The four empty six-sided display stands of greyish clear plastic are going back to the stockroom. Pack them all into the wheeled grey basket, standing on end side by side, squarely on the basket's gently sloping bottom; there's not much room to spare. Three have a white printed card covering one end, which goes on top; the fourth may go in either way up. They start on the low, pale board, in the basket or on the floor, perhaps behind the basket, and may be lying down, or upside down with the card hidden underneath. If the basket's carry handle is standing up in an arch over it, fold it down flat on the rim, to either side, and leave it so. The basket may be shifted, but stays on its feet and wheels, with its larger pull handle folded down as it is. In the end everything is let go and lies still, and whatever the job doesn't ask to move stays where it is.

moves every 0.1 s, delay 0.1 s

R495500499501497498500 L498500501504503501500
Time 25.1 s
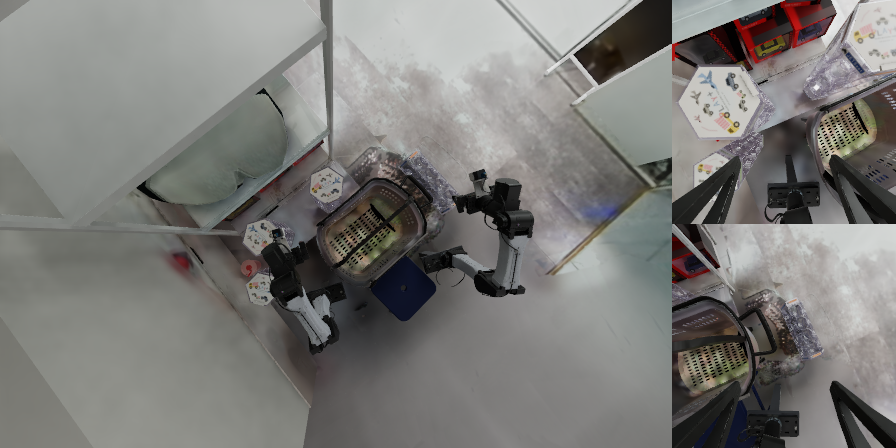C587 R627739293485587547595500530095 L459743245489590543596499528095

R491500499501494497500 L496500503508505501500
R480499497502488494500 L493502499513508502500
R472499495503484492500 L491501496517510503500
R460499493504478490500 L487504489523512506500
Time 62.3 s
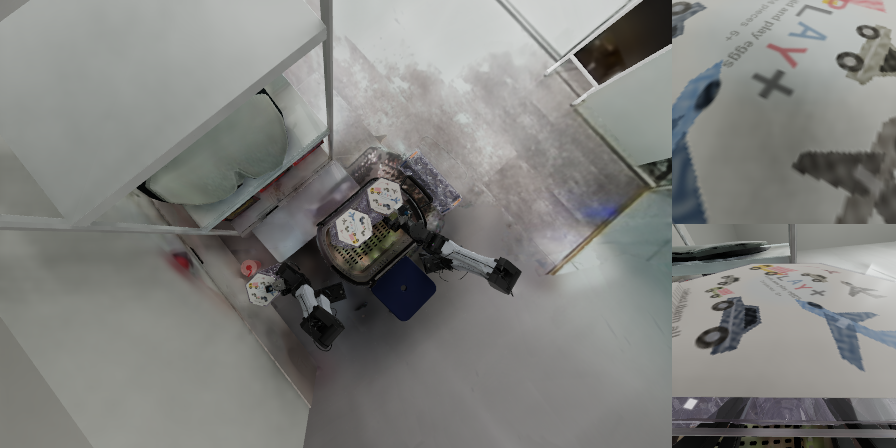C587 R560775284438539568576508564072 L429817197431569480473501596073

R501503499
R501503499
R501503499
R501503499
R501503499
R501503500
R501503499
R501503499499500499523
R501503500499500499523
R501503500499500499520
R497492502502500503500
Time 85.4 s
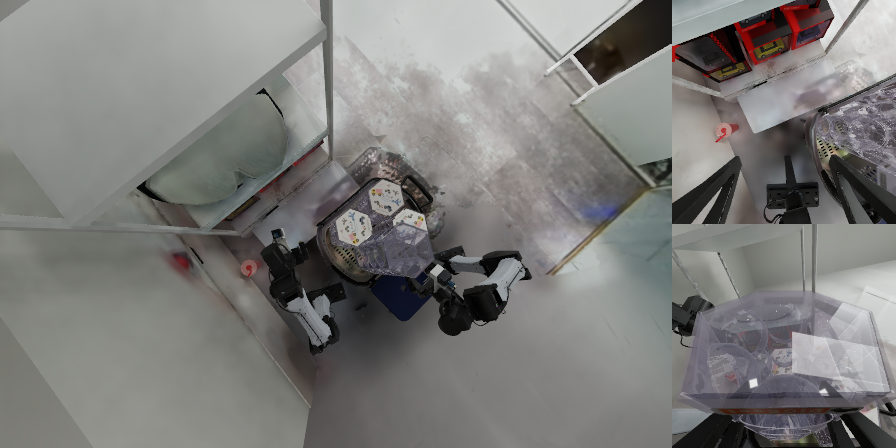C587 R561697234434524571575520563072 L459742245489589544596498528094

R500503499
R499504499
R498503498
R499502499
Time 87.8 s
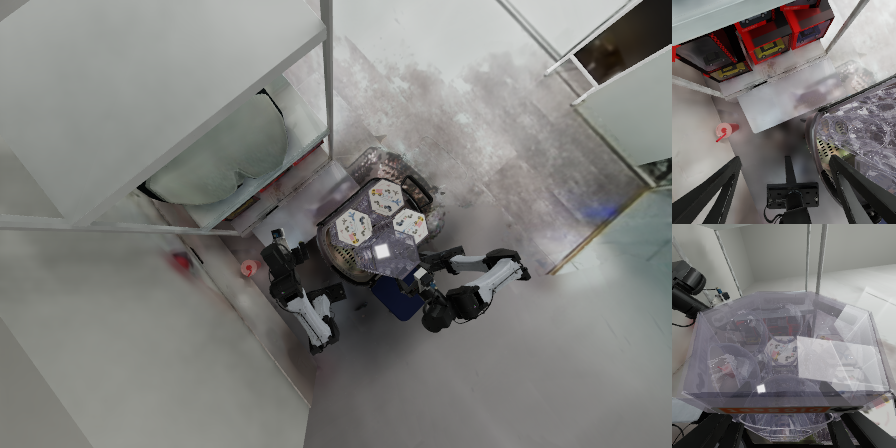C587 R556716230434527571575512565072 L459742245489589544596498528094

R491533492500503507490
R491537492499503507490
R493538492499503508490
R493539493499503508490
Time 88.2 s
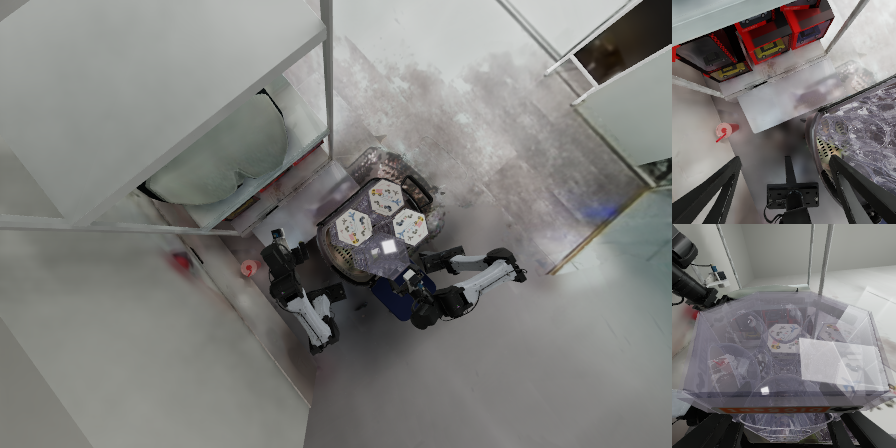C587 R552732227435527571575509565072 L459742245489589544596498528094

R495539494499503508490
R495538495499503509490
R496536496500503508490
R496535496500503507490
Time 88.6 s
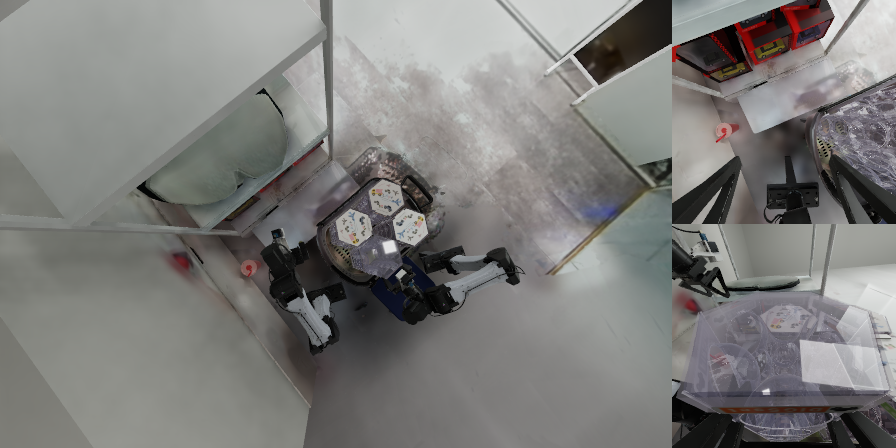C587 R551749226435528571575509566072 L459742245489589544596498528094

R497529497501503506490
R497527497501503506490
R498523498501503505490
R499520498502503505490
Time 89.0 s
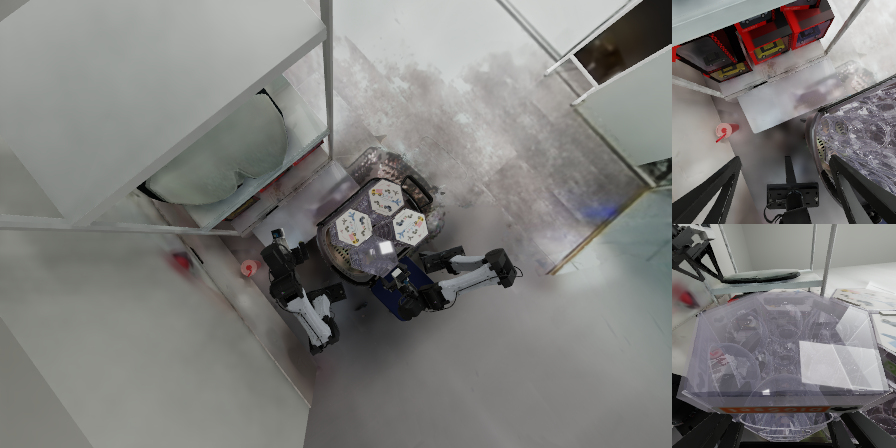C587 R551760225435527571575509566072 L459742245489589544596498528094

R499516499502503504490
R501514499502502504490
R502511500502502503490
R503510501503502502490
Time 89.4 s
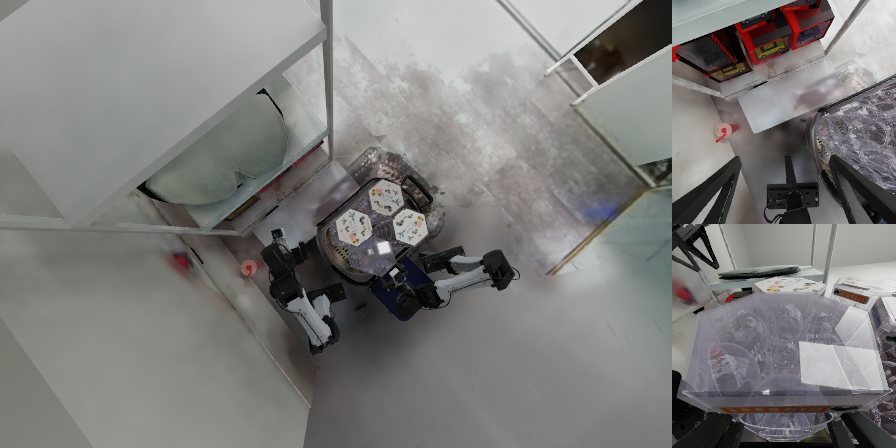C587 R550766225435527571575510565072 L459742245489589544596498528094

R502506500503502501490
R502503500503502501490
R502503500503502500490
R502503500503502500490
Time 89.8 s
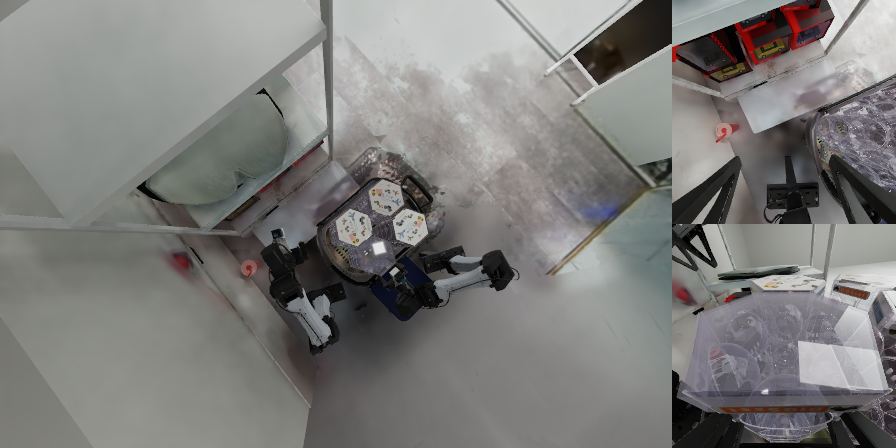C587 R550767225435526571575510565072 L459742245489589544596498528094

R502503500503502500490
R502502500503502500490
R502502500
R502501501
R502501501
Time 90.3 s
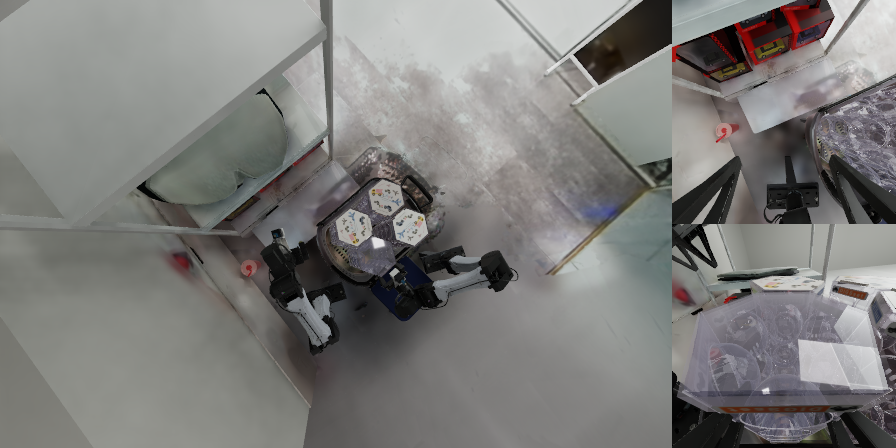C587 R550767225435525572576509564072 L459742245489589544596498528094

R502501501
R502501501
hold
hold
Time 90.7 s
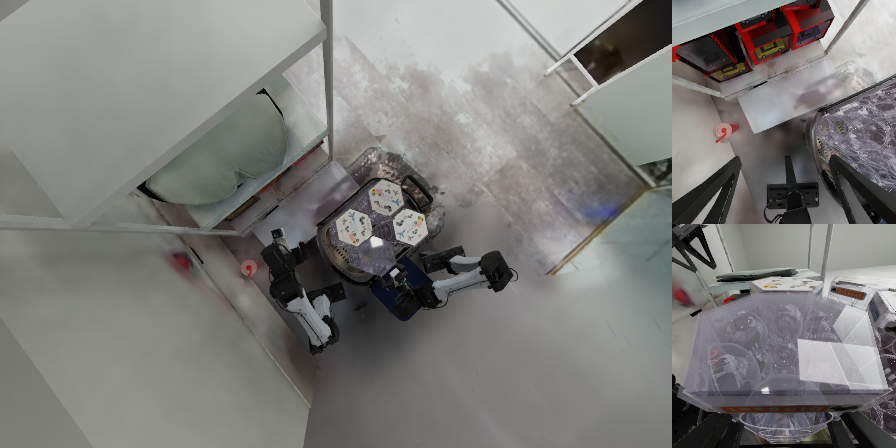C587 R551767225436524573576510564072 L459742245489589544596498528094

hold
R500502500
R500503500
R500503500500499499523
R500503500500499499523
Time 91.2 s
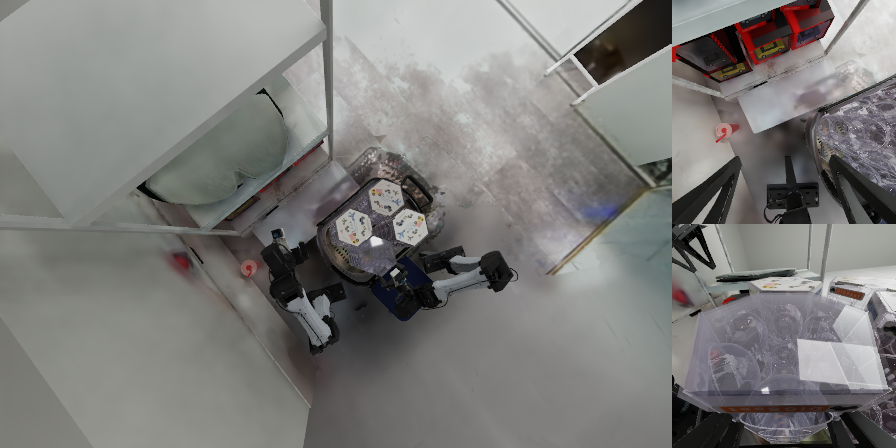C587 R551767225436524573576510564073 L459742245489589544596498528094

R500502500500499499520
R499501499
R498501498
R498501498
